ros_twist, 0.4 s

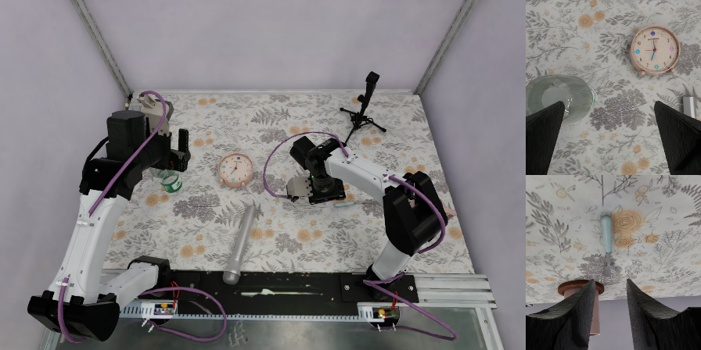R 254 -205 87, 9 -21 -97, 99 12 7, 28. L 279 248 277, 79 -20 -58, -25 -97 0, 85. Camera -183 -4 945, 51 3 -86, 2 -100 -2

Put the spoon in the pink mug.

right_twist: {linear: {x: 0.002, y: -0.014, z: -0.044}, angular: {x: -0.03, y: 0.06, z: 0.01}}
right_gripper: {position: 0.030}
left_twist: {linear: {x: 0.000, y: 0.000, z: 0.000}, angular: {x: 0.00, y: 0.00, z: 0.00}}
left_gripper: {position: 0.085}
